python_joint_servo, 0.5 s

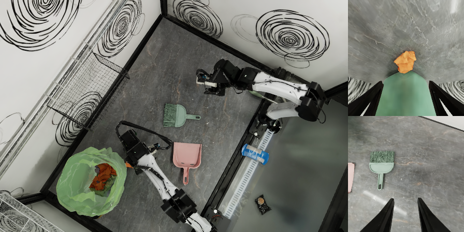R joints 0 75 51 -34 -14 -20, 325 -262 144, 51 24 -82, 42 -91 -1, 46. L joints -20 131 113 -70 -20 100, 446 205 86, 15 31 -94, -87 49 2, 91. Camera 282 127 1224, 10 -17 -98, -86 -51 0
right.servo_j([0.000, 1.304, 0.895, -0.597, -0.246, -0.356])
right.gripper.move(0.046)
left.servo_j([-0.351, 2.279, 1.969, -1.219, -0.348, 1.748])
left.gripper.move(0.091)

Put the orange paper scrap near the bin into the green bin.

left.servo_j([-0.317, 2.343, 1.821, -1.004, -0.392, 1.797])
left.gripper.move(0.092)
